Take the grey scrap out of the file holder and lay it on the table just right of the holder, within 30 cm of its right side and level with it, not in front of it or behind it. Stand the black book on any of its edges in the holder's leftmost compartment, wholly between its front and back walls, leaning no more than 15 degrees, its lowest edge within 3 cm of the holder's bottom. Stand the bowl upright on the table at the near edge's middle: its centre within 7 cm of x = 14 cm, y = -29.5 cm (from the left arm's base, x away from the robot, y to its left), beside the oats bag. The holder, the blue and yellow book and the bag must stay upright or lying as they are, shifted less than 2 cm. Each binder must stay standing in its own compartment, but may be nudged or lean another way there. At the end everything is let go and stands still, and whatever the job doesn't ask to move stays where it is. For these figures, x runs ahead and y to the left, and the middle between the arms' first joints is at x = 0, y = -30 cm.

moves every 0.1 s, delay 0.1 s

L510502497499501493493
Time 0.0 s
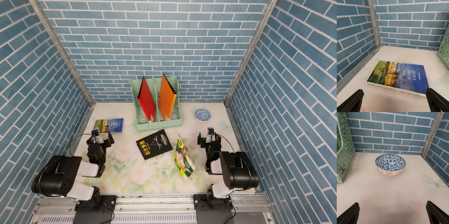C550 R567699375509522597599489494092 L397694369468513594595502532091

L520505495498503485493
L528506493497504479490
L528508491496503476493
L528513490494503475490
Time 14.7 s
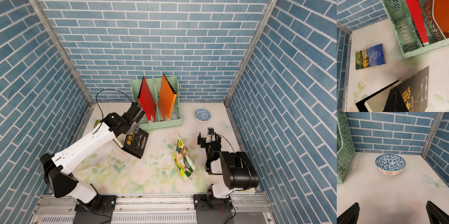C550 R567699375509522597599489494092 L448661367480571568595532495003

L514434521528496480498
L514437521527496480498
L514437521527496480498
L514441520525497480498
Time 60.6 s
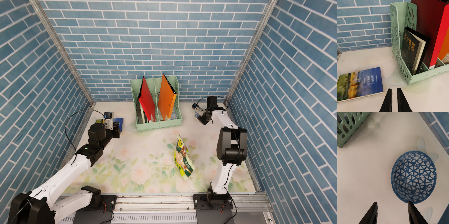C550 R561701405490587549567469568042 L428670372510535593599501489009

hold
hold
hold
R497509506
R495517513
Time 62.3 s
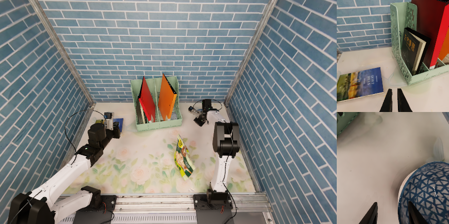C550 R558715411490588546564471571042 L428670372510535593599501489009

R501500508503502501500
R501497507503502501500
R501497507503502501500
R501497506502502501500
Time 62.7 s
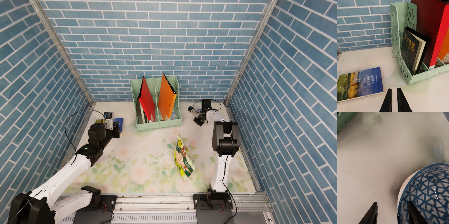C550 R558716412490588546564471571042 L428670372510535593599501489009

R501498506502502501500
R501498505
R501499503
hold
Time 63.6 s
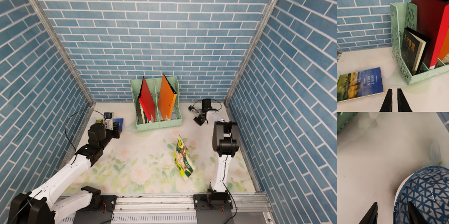C550 R558715414490587548566470569040 L428670372510535593599501489009

R500500500500500500488
R500500500500500500488
R500500500500500500488
R500500500500500500488
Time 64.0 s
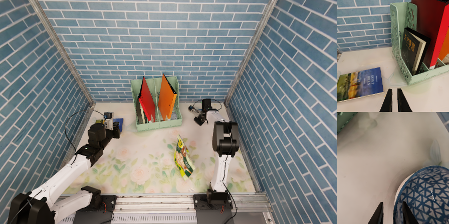C550 R558715414490587548566470569024 L428670372510535593599501489009

R500500500500500500488
R500500500500500500490
R500501499500500500493
R500501498499500500495
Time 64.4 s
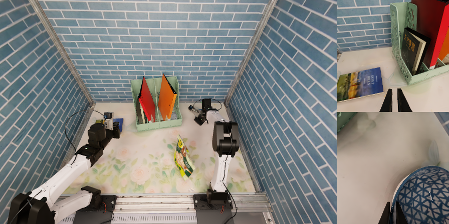C550 R558715414490587549566469569008 L428670372510535593599501489009

R500502498499500500495
R499502497499500500495
R499502497499500500495
R500502497499500500504
R500502497
R500502497
R500502497
R500502497
R500502497
R500502497
R500502497
R500502497
R500502497
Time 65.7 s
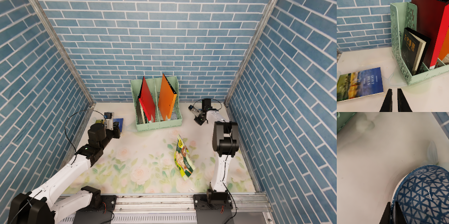C550 R558715415490586549566468568006 L428670372510535593599501489009

R500502497
R500502497
R500502498
R500501498
hold
R500489499
R500478499
R499465497
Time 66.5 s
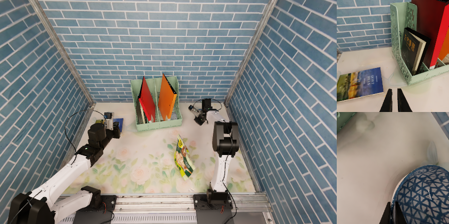C550 R558715414490586549566468568006 L428670372510535593599501489009

R499454497
R497438492503499500500
R495424489507499500500
R495427499511499500500
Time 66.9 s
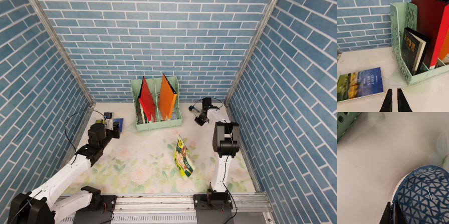C550 R558711406490592537566478572006 L428670372510535593599501489009

R493414499516498500500
R493430507516498500500
R492423499516497500500
R490414493516497500500
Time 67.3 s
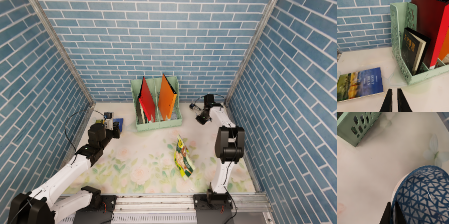C550 R557699402490591539566476572006 L428670372510535593599501489009

R491424497516498500500
R490414494517497500500
R490410490517497500500
R492425495516498500500
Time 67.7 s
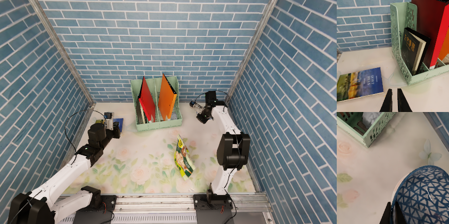C550 R555686395489590541564475572006 L428670372510535593599501489009

R491419490516498500500
R488418484516498501500
R490430490515498501500
R488425484516498501500
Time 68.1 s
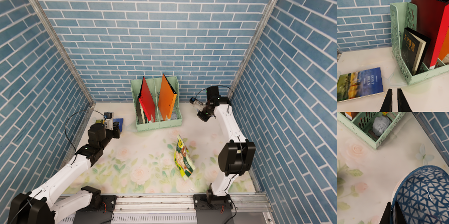C550 R552671389488589544563473573006 L428670372510535593599501489009

R483428478516498501500
R475426471516497502500
R472432468516497502500
R473439470516498503500
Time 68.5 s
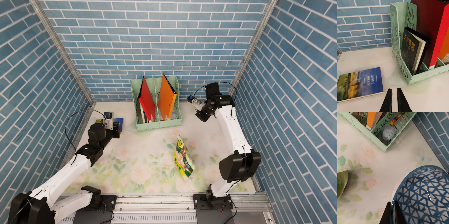C550 R545659379485588546561472574006 L428670372510535593599501489009

R476448475516500503500
R475456477515500503500
R473462478515501504500
R472466478514501504500
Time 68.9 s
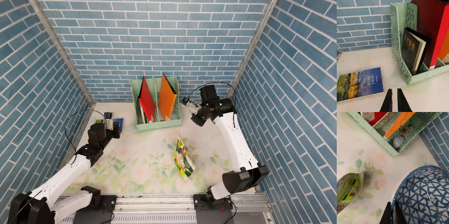C550 R536650367481586548558470576006 L428670372510535593599501489009

R481469487513502504500
R482467488514503504500
R480468487514503505500
R474467481515502505500
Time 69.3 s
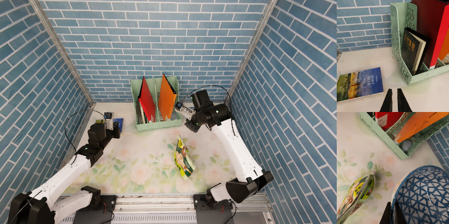C550 R527649359479585548556470577006 L428670372510535593599501489009

R480467487514502506500
R481468488514503507500
R480469487514504508500
R474470482514503508500
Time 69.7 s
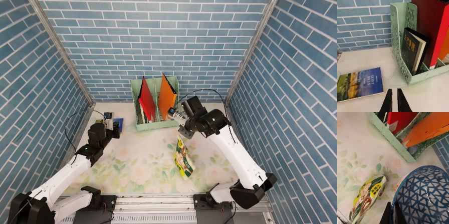C550 R519647350477584549554470578006 L428670372510535593599501489009

R479470488513503509500
R481470490512504509500
R479472489512505510500
R473472482512504510500
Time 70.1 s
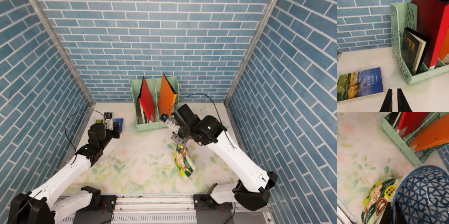C550 R511647341474583549552470580006 L428670372510535593599501489009

R478472489511504511500
R480474490510505511500
R478475490510506512500
R471477484510504512500
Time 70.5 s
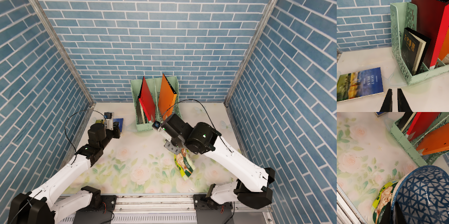C550 R502646331471582549551470580006 L428670372510535593599501489009

R475478490509504512500
R474480492508505512500
R471481491508505512500
R465481485508504513500
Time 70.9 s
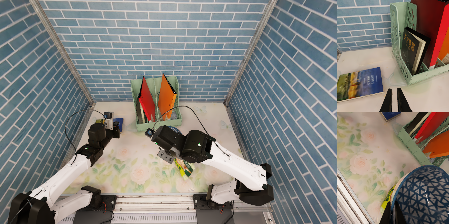C550 R496647323468581548551472582006 L428670372510535593599501489009

R470479491507504513500
R471481492507505513500
R469483491507505514500
R467484489507504514500
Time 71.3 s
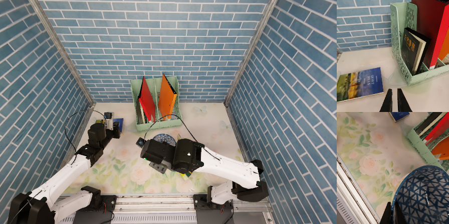C550 R489650315467582547549473583006 L428670372510535593599501489009

R466494489506504513500
R469503493506504510500
R473504497506504509500
R476507501505504508500
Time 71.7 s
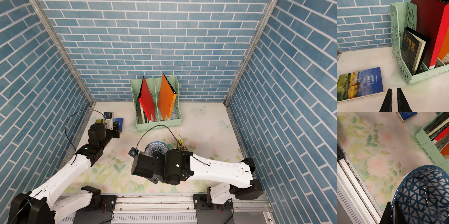C550 R483657308467583545548473584006 L428670372510535593599501489009

R478510504505504508500
R480516505505503506500
R481520504505502505500
R480521504504501504500
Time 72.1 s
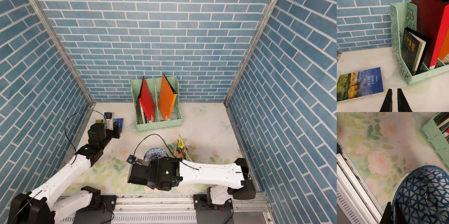C550 R481668306473585544547472583006 L428670372510535593599501489009

R479521504504501504500
R479510504504501507500
R479512503504501506500
R480515503503500506500
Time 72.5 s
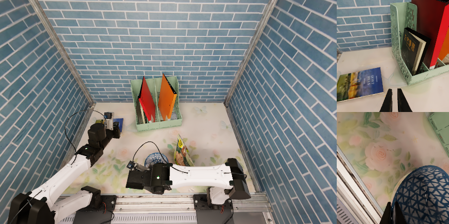C550 R481681306479587544545469583006 L428670372510535593599501489009

R480523502502500504500
R481516503502500505500
R480516503503500506500
R479517504503500508500
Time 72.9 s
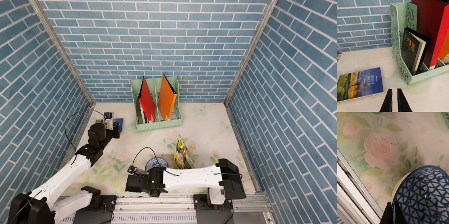C550 R481692305485589542543467584006 L428670372510535593599501489009

R480521504504500508500
R480523504504500508500
R478518505504500509500
R477512505504500511500
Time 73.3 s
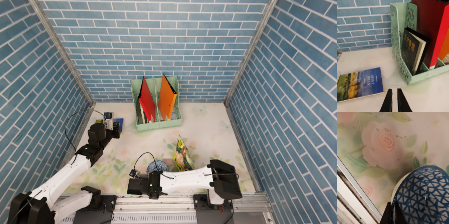C550 R482704304487590542542467584006 L428670372510535593599501489009

R476502506504500511500
R477499506504500511500
R478498506505500510500
R480499506505500509500
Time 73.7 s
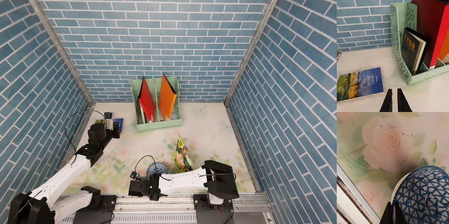C550 R480711304485590542543468584006 L428670372510535593599501489009

R482497506505500508500
R482495506505500508500
R481494506505500509500
R482495506505500508500
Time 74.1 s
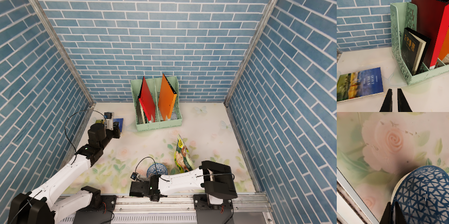C550 R480714304485590542543468584006 L428670372510535593599501489008

R482496506504500508500
R483497506504500507500
R484497505504500507500
R485497504503500506500
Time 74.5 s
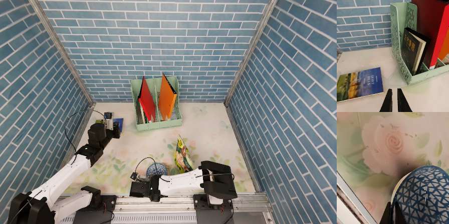C550 R480714305483589543544468584006 L428670372510535593599501489008

R486496504503500505500
R486496504502500505500
R486496503502500505500
R486496503502500505500
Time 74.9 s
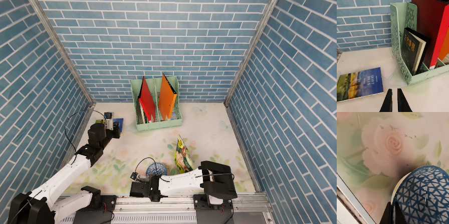C550 R479714305483588544544467584006 L428670372510535593599501489008

R487496503502500505500
R488496502501500505500
R489496502501500504500
R491496500501499503500
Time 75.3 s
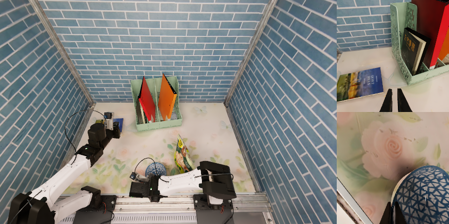C550 R478714305482587545545467583006 L428670372510535593599501489008

R492495500500499503500
R493495500
R494496500
R495496499
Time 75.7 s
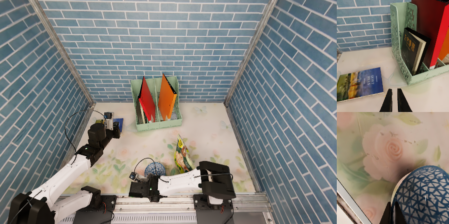C550 R477714306480587545545467583006 L428670372510535593599501489008

R496496500
R498497500
R500497501
R501498501
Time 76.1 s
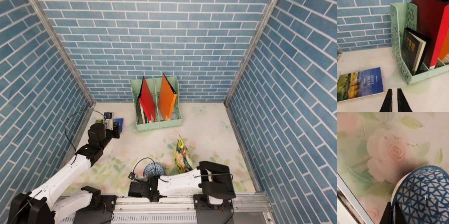C550 R476714305478587544545469584006 L428670372510535593599501489008

R501498502
R501498502
R501498502
R501498501
R501498501
R502498502
R502499502
R502501501
R502503501
R502503501
R502503502
R502503501
R502503501
R502503501
R502503502
R502503502
R502503501
R502503501
R502502501
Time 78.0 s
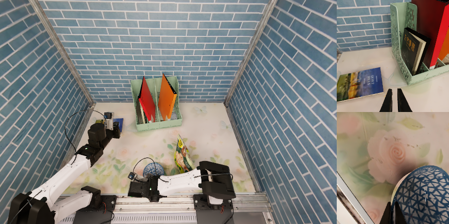C550 R475714305478587544545469584006 L428670372510535593599501489008

R502502501
R502502500
R502502500
R501502500
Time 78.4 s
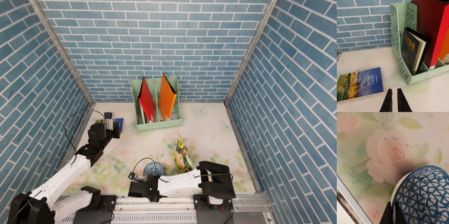C550 R476714305478587545545468583006 L428670372510535593599501489008

hold
hold
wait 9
R501501499500500500531
R501501499500500500531
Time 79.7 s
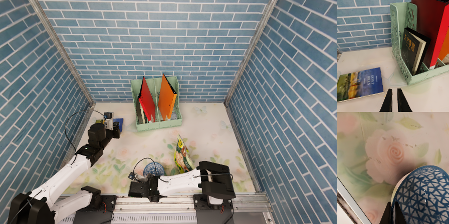C550 R476714306478587545545468583012 L428670372510535593599501489008

R500500499500500500518
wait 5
R503487494
R506475487
R507459485499501501500
